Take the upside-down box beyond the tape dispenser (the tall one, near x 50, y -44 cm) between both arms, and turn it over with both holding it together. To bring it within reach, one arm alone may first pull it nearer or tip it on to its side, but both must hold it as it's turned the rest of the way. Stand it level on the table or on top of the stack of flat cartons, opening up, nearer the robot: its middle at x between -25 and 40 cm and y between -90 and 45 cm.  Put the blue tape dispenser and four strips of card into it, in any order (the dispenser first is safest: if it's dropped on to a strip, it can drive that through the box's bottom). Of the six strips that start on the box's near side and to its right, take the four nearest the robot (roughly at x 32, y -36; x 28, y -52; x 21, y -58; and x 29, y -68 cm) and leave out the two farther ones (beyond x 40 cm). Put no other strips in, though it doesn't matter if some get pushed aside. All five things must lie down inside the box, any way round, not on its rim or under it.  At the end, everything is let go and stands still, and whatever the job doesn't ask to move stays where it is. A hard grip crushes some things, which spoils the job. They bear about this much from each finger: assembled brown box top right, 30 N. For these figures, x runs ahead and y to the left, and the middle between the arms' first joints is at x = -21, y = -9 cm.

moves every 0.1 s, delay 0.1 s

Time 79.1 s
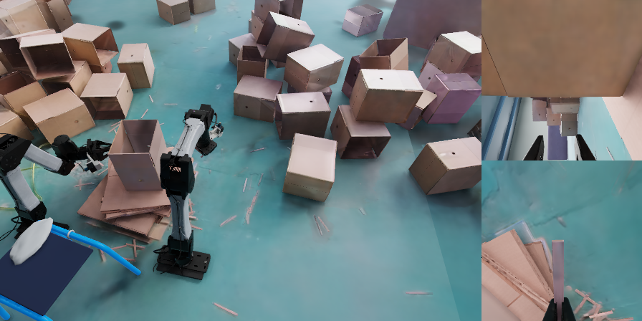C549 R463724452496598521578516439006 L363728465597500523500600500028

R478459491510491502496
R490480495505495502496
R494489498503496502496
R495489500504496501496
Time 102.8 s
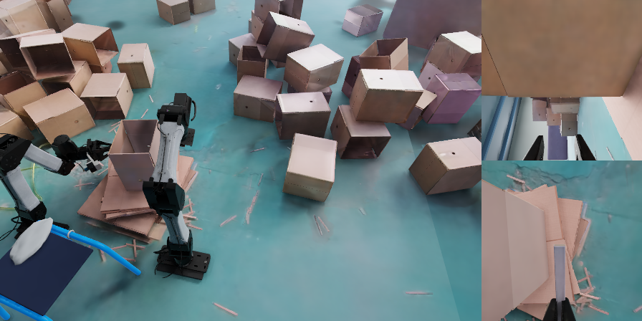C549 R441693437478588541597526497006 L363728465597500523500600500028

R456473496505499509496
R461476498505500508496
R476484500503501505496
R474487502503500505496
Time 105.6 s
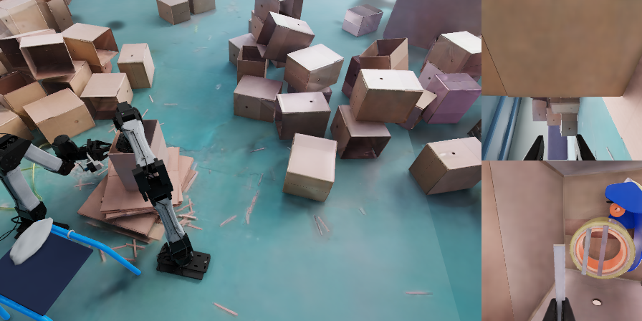C549 R393712437466593514594534501006 L363728465597500523500600500028

R503542501490502492496
R503538502492502493496
R502532504494502494496
R502532504495501494496
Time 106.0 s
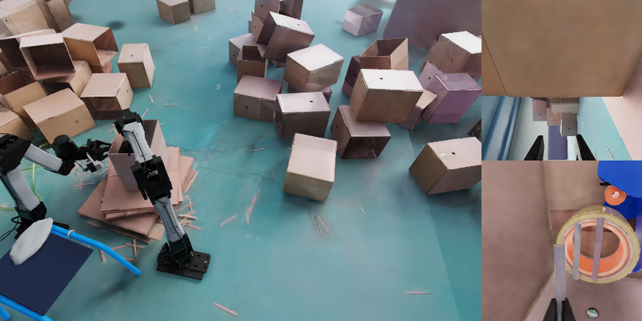C549 R393722435471596505596529496006 L363728465597500523500600500028

R502532505495501494496
R502529504496501494496
R502526505497501495496
R503524505497501495496
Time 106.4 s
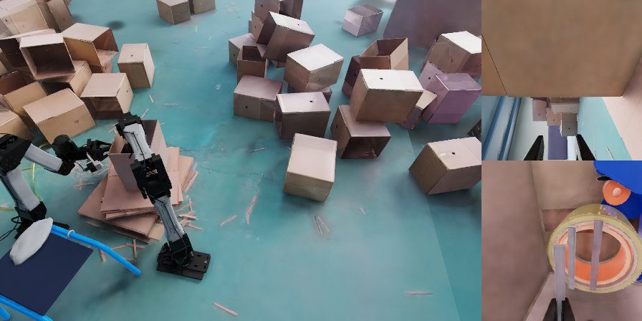C549 R393727435473596502596527494006 L363728465597500523500600500028

R503524505497501495496
R503524505498501495496
R504525504498501495496
R504522504498501496515
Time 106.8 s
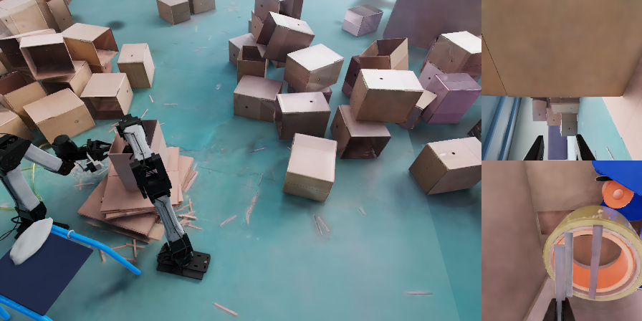C549 R394730435474597501596526493006 L363728465597500523500600500028

R503517504498501496515
R503514505499501496512
R503513504499501496500
R503514504499500496500
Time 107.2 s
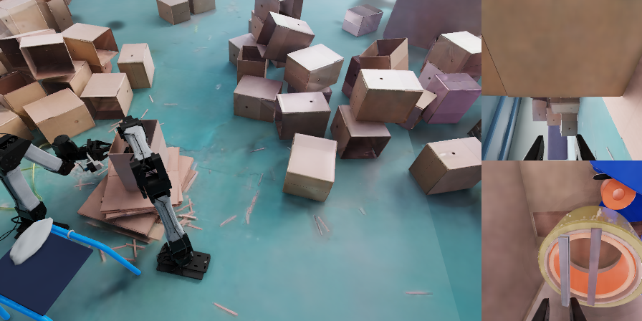C549 R394731435475597501596525493019 L363728465597500523500600500028

R503514504498500496500
R503513503498500497500
R502510501
R502504500
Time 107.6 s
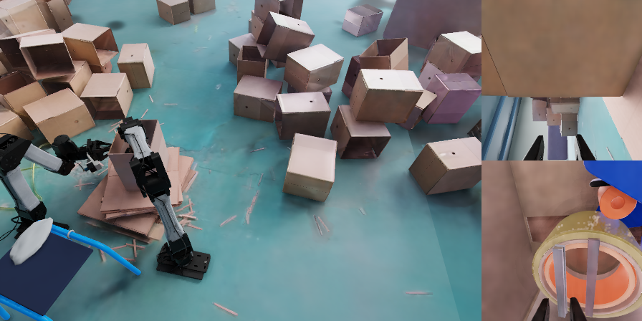C549 R394734436477597500597523492019 L363728465597500523500600500028

hold
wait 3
R500479503504499501500
R499460505508497502500
R496438511515496505500
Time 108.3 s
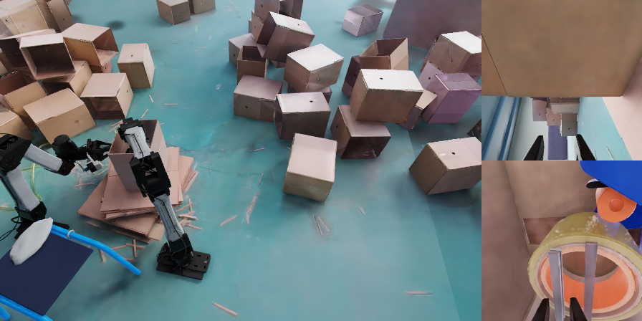C549 R394733436478597500597522492019 L363728465597500523500600500028

R494426513520495508500
R496422510522496509500
R498418507524496510500
R503413498525497511500
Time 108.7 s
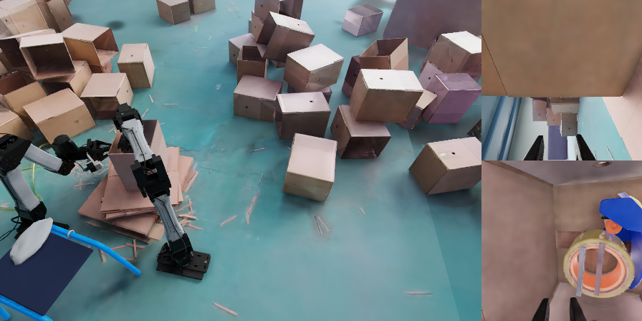C549 R392715442470594517595530499019 L363728465597500523500600500028

R508412491525498511500
R518420474523499509500
R526427464521500508500
R536450466515502503500
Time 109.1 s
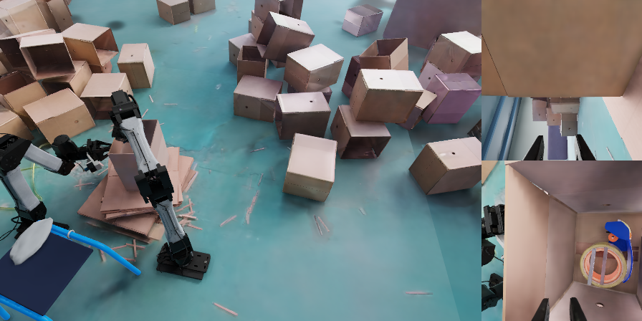C549 R394691440461584538592539508019 L363728465597500523500600500028

R542471475509504499500
R545491485504505495500
R533501494501504495500
R532504498500503495517
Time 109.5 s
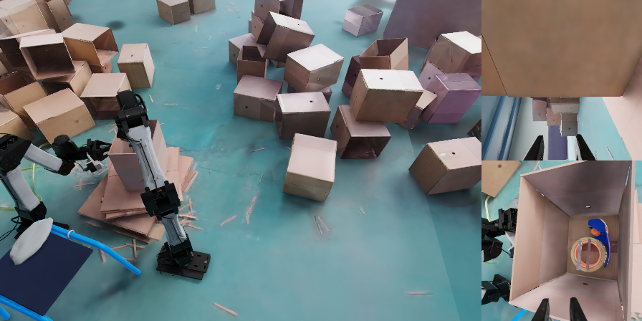C549 R406682431463580547592539507019 L363728465597500523500600500028

R535502500501503495517
R544503500501504495509
R535500497502502496500
R532501497501501496500
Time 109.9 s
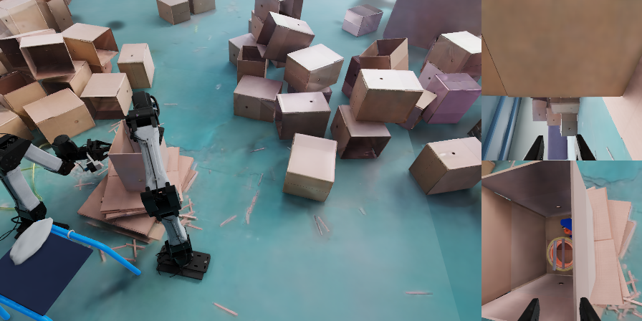C549 R418686433471584547594533499036 L363728465597500523500600500028

R532503499500500496500
R538508502498501496500
R530507501499501497500
R527509501498499497500
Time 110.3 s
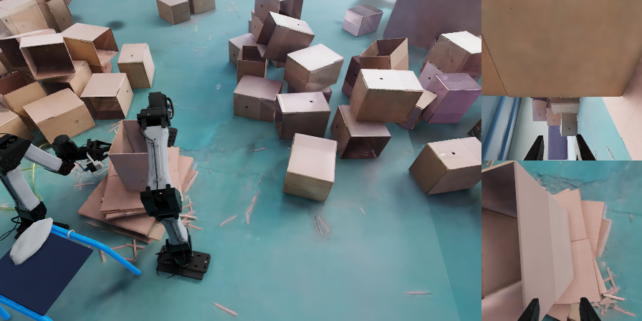C549 R431688434478586546596528493036 L363728465597500523500600500028

R528512503497499497500
R534514505497500497500
R527513505497500498500
R525515506496499498500
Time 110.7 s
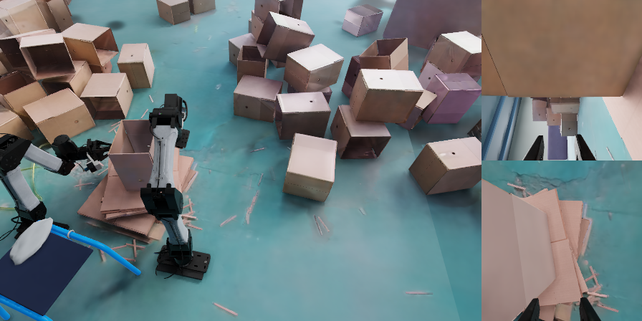C549 R442693435484589544596524487036 L363728465597500523500600500028

R527515507497499498500
R534519508496500498500
R527515506497499498500
R525515508498499499500
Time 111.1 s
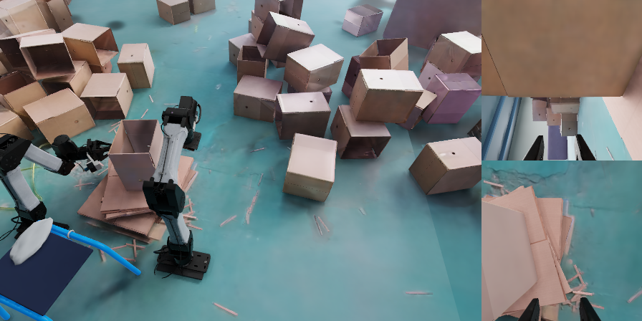C549 R452699436488592538596520482036 L363728465597500523500600500028

R527515509498498499500
R533519511497500498500
R527515510
R526516510499499498500
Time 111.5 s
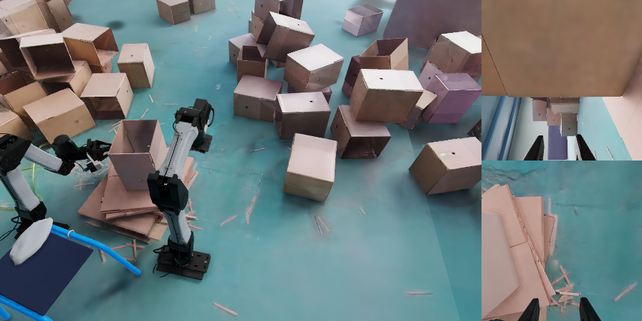C549 R462705438490594533596518479036 L363728465597500523500600500028

R529516510499499498500
R537519511498500497500
R531517510
R530517510499499498500
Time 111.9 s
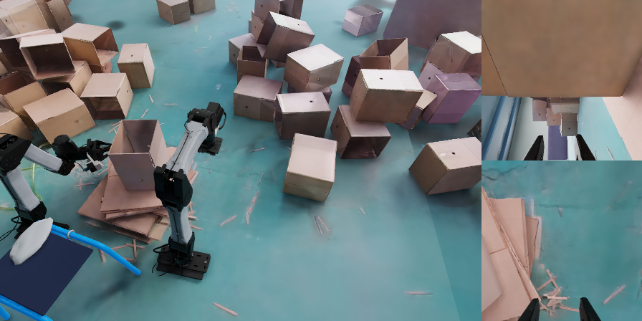C549 R472711440492595529596515476036 L363728465597500523500600500028

R531516509499499497500
R536520509498500497500
R530517509
R530517510500499497500
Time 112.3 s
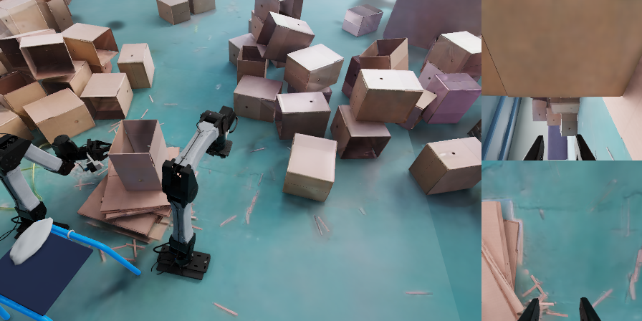C549 R483719441494597524595513473036 L363728465597500523500600500028

R532515510500499497500
R537518510500500497500
R532516509
R532516509500499497500
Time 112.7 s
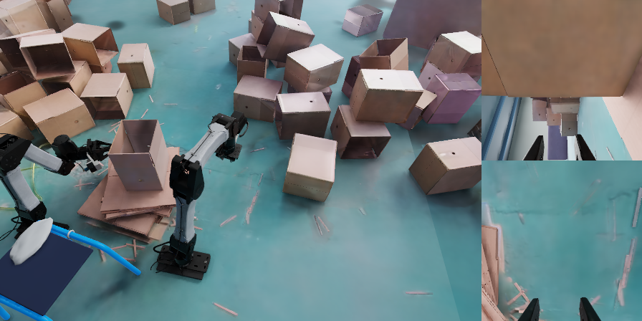C549 R491725442495598521595511471036 L363728465597500523500600500028

R532515510500499496500
R537518511500499496500
R531516509500500496500
R531517508500500497500
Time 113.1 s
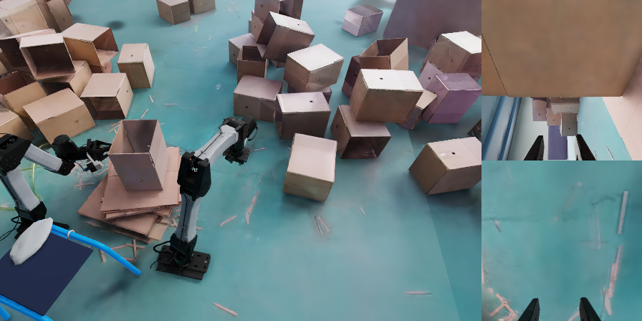C549 R500733444497598518595509470036 L363728465597500523500600500028

R532517508500499497500
R537521510500499496500
R531518508500500497500
R530520507500500497500
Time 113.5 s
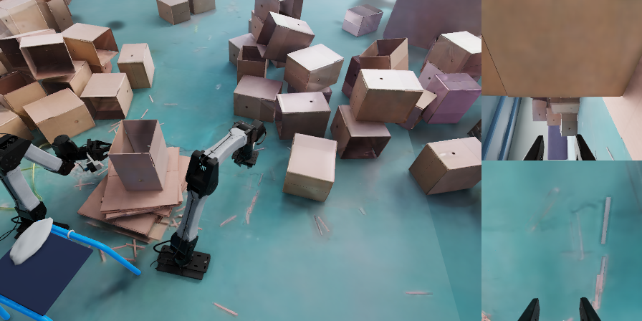C549 R509740445499599515595506469036 L363728465597500523500600500028

R530520507500499497500
R533523509500499496500
R529521507499500497500
R523521506498499498500
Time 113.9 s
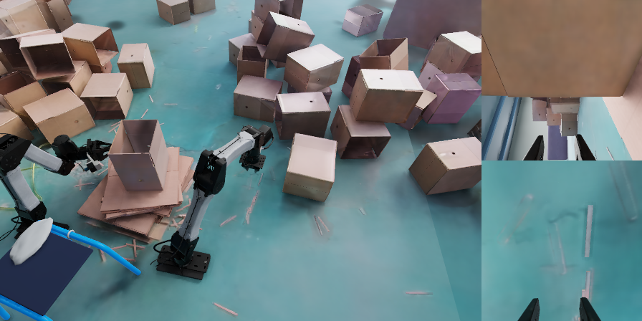C549 R518748446500599513595504468036 L363728465597500523500600500028

R517517505
R514515505499499498500
R512513504
R511512503499500499500
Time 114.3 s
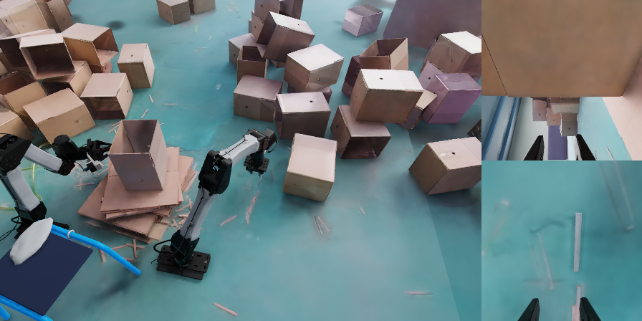C549 R522755447501600510595502468036 L363728465597500523500600500028

R511510503499500499500
R510507503
R510506503499499499500
R508507502
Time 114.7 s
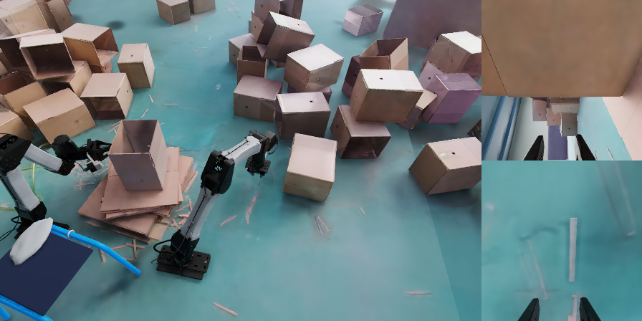C549 R524759447502600508594501467036 L363728465597500523500600500028

R508507502
R506506500
R505504500
R505502501
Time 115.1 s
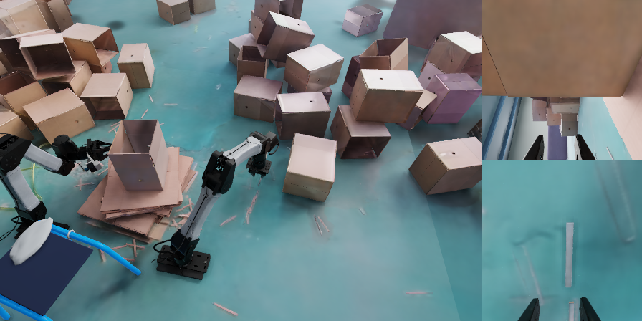C549 R525761448502600507595500468036 L363728465597500523500600500028

R505500501
R504500501
R504500501
R504500501
R502500501
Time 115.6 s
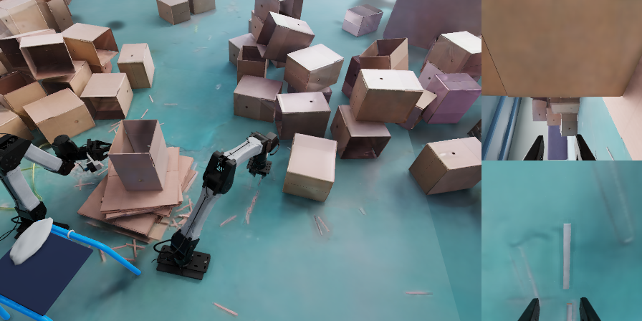C549 R526761448502600507595500468036 L363728465597500523500600500028

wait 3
R499503500
R499505500
R500508500
R500511501
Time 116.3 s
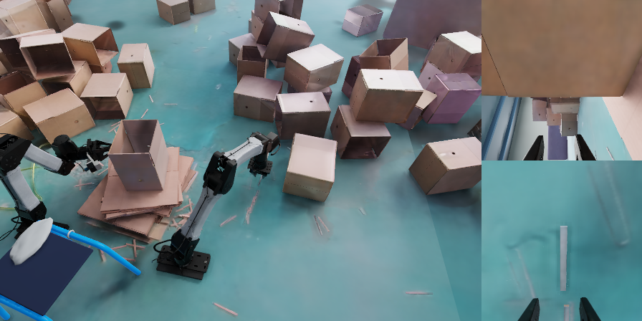C549 R526761448503600508595500468036 L363728465597500523500600500028

R500513500
R500515499
R499515498
R498515498
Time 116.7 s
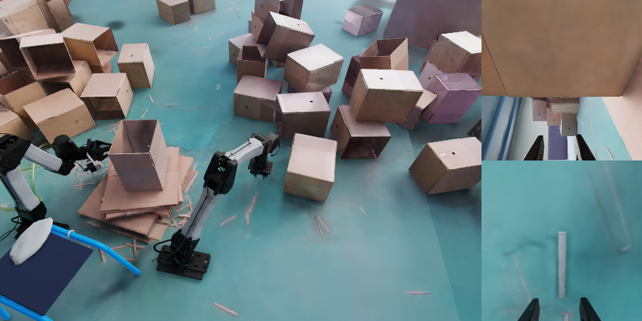C549 R527763449503600508595500468036 L363728465597500523500600500028

R498514498
R498514498
R498515499
R498514498
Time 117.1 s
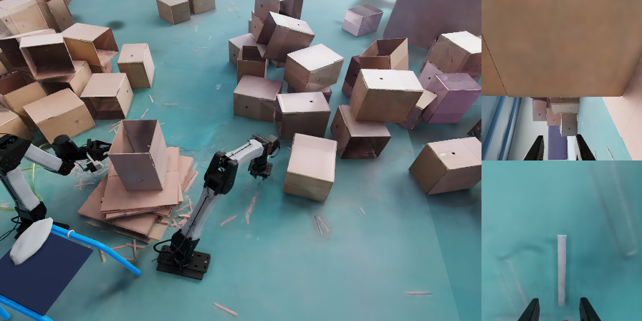C549 R527766448503600508595500468036 L363728465597500523500600500028

R498514498
R498515498
R498514498
R498515498
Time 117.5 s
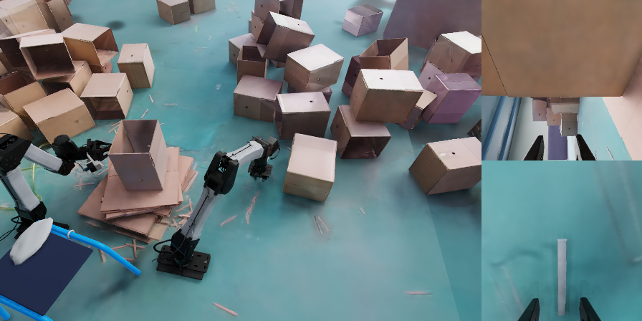C549 R527768448503600508595500468036 L363728465597500523500600500028

R498515498
R498514498
R498514498
R498515498
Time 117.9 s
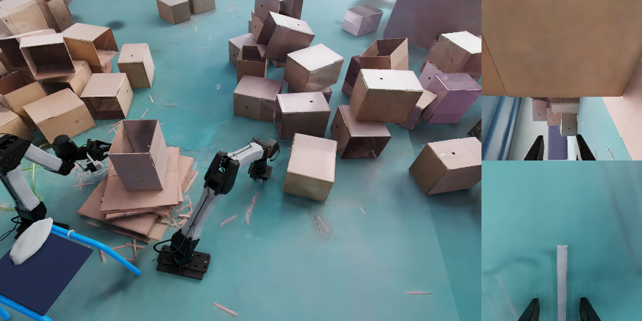C549 R527771448503600508595500468036 L362728465597500523500600500028

R500500500500500500500
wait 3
R500506500500500500491
R500510500500500500491
R500510500500500500468
R500510499500500500473
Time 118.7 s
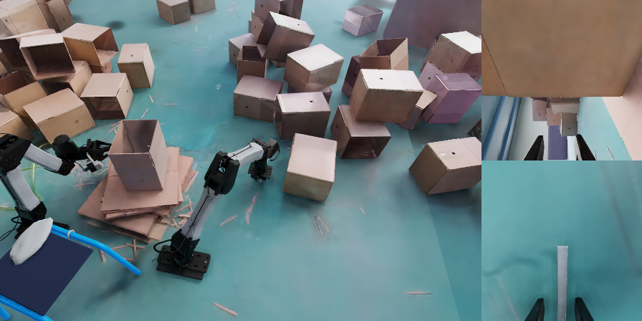C549 R527771449502600509595500469019 L362728465597500523500600500028

R500510498499500500491
R500510497
R500510497
R500510497
R499490496500500499496
R497470495502500499496
R487450493504500499496
R478431492506499499496
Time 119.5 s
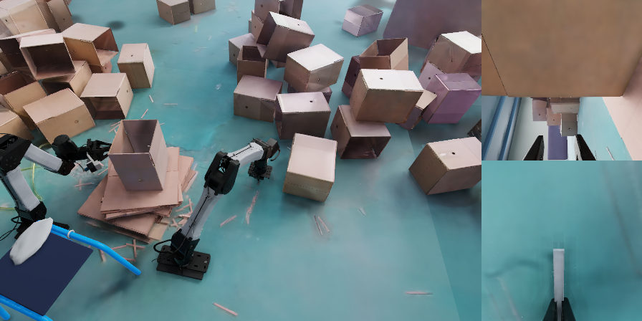C549 R527770449502600509595501469006 L362728465597500523500600500028

R466416491508499499496
R471431495507499499496
R462439495506498501496
R452448494504498504496
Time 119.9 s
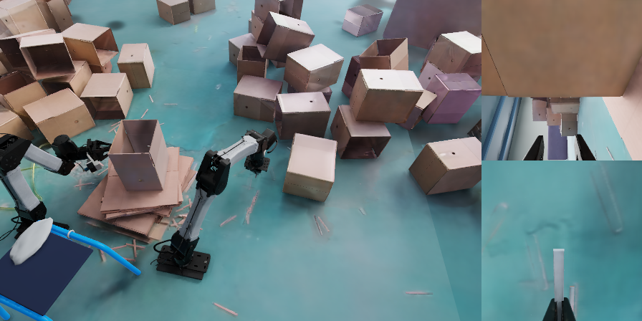C549 R522751447506599515595499470006 L362728465597500523500600500028

R443446491504498505496
R437437489505498504496
R453448492506500503496
R453450490506500503496
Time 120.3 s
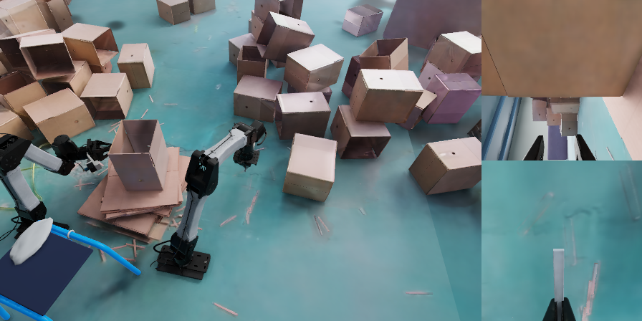C549 R508738446503598518597502474006 L362728465597500523500600500028

R450455487505500504496
R441452484504499505496
R451459489505499504496
R468470491504500503496
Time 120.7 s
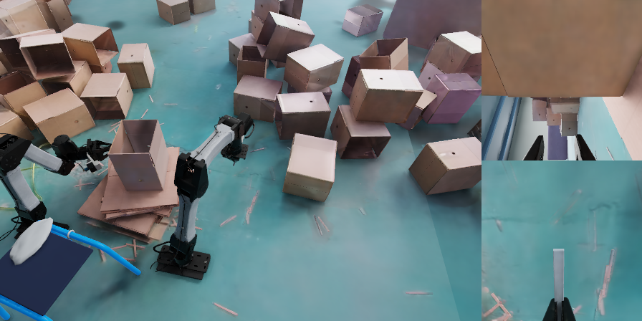C549 R496726444501598522597504477006 L362728465597500523500600500028

R485484492502502503496
R491492493501503503496
R492491495501502502496
R493491495502502502496
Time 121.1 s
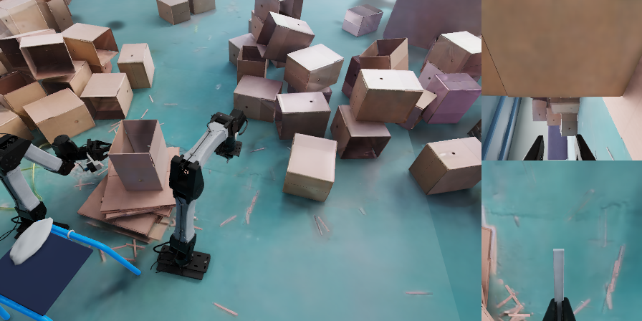C549 R491722443499597523597506477006 L362728465597500523500600500028

R494491496
R495492497
R496493498
R498497499
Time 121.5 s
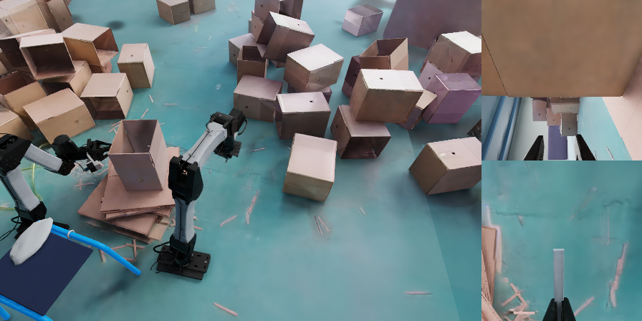C549 R490721442498597525597508476006 L362728465597500523500600500028

hold
R501502500
R501502500
R501502500
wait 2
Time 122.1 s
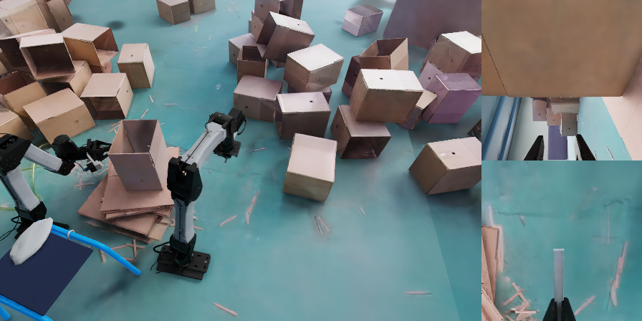C549 R489720442498597525597508475006 L362728465597500523500600500028

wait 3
R481488501501498501496
R461475501503497502496
R444462500505496503496
R436451499508496504496
R437448496509497505496
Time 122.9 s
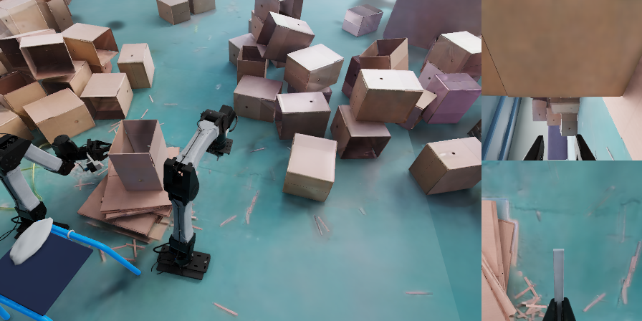C549 R478716443495596526598510480006 L362728465597500523500600500028

R438452493509498506496
R438457492507499506496
R438460492507498507496
R445463493507499506496
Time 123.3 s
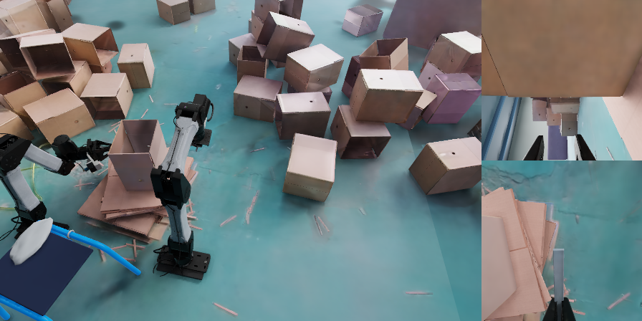C549 R458701443489593535598516488006 L362728465597500523500600500028

R453468492506500506496
R459471492506500505496
R473479494504501504496
R473479495505501504496
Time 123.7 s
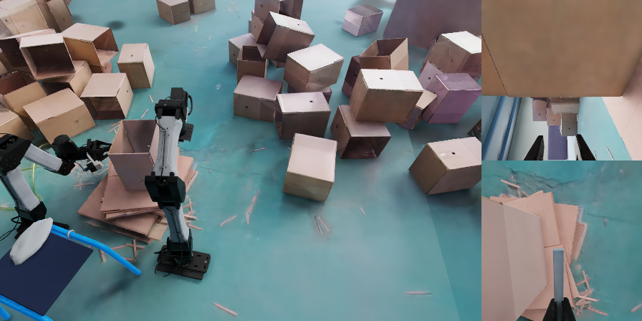C549 R442692441483590540598521493006 L362728465597500523500600500028

R470478495506500504496
R462474495507498504496
R472478495506499503496
R473478496507500503496
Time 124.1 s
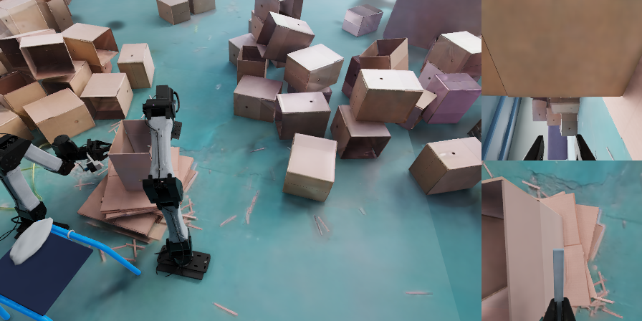C549 R431687440478588543597526498006 L362728465597500523500600500028

R471482496505500503496
R462480496507499504496
R472482499506500503496
R473487501505500503496
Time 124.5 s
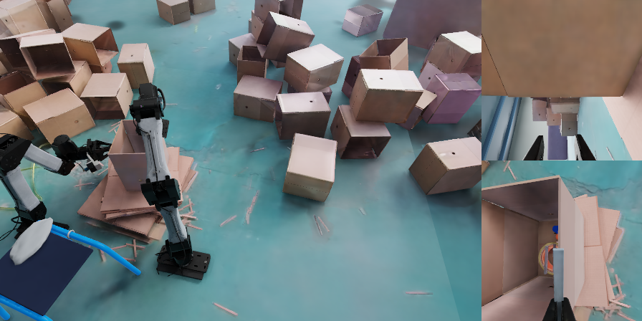C549 R420682437472585545595530504006 L362728465597500523500600500028

R470487504506500503496
R460489504506498503496
R468492507505499503496
R468497514504500503496
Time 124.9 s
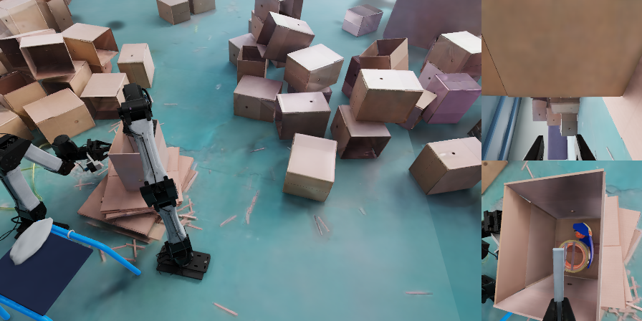C549 R409679434467582546594533509006 L362728465597500523500600500028

R466502518503501502496
R458504519503499502496
R465516521499499500496
R478527524496501497496
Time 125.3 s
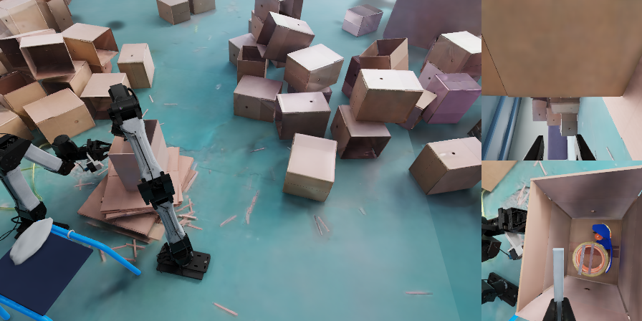C549 R398681436464582544593534513006 L362728465597500523500600500028

R487536525494503495496
R491528520496503496496
R494532514494502494496
R496535510492501493496
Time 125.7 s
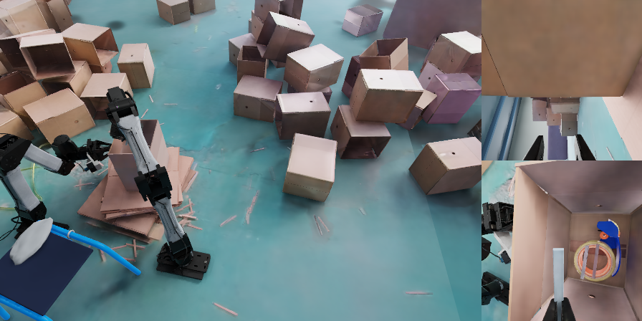C549 R395690440467587537594532509006 L362728465597500523500600500028

R497544508490501492496
R497537507491501493496
R499539504491501492496
R500538502491502492496
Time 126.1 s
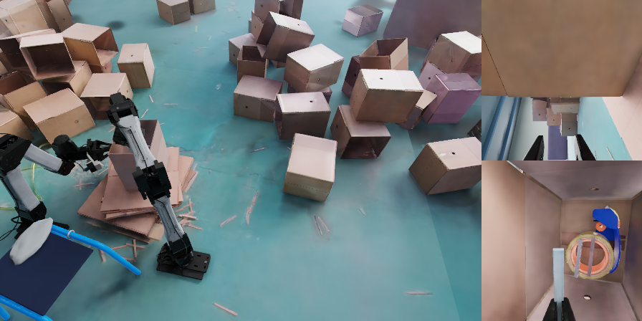C549 R395701440473592526596527506006 L362728465597500523500600500028

R503546498488502491496
R501535501491502493496
R502536500491502493496
R504538499491502492496
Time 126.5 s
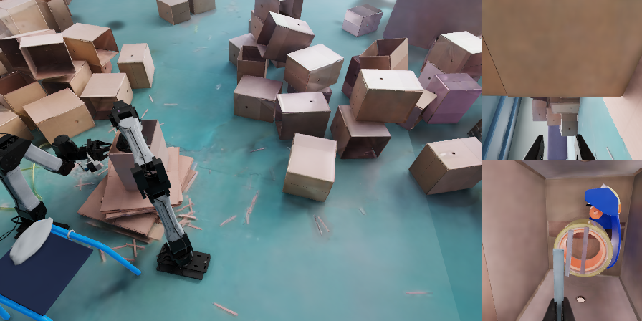C549 R396712438479597515598521502006 L362728465597500523500600500028

R507543495489502491496
R506534498492501492496
R507530503495501493496
R508526506497501493496
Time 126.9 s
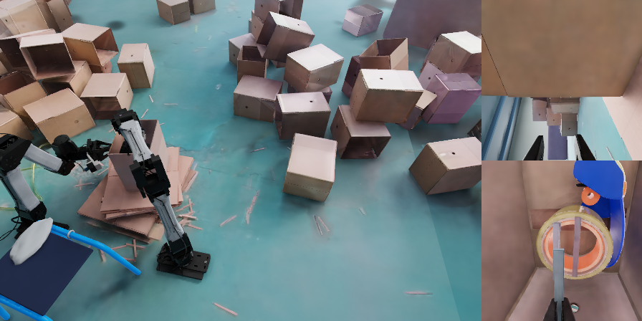C549 R397722435485599504599515499006 L362728465597500523500600500028

R510526506497500493496
R509523506498500494496
R509521507498500494496
R509519508499499494496
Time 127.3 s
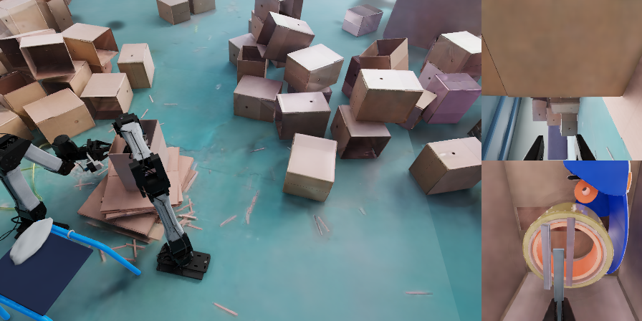C549 R399727434488599501599512499006 L362728465597500523500600500028

R508517508500499495496
R508517507500499495496
R509517507500499494496
R509515508501499495496
